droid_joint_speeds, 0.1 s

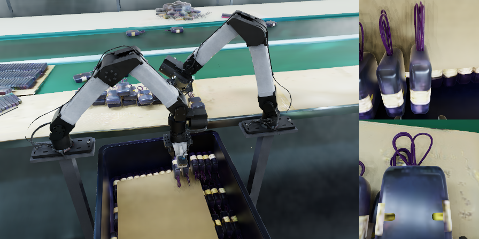R joints 63 109 61 -14 36 47, 275 -64 43, 70 7 -72, 10 -99 1, 69. L joints -93 135 85 -42 -4 87, -10 -20 -81, 7 2 -100, 1 100 2, 31. Camera -813 116 697, 79 -14 -60, -18 -98 0

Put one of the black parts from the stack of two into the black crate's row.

[0.00, 0.00, 0.00, 0.00, 0.00, 0.00, 0.28, -0.20, -0.20, -0.04, -0.28, -0.37, 0.09, 0.68]
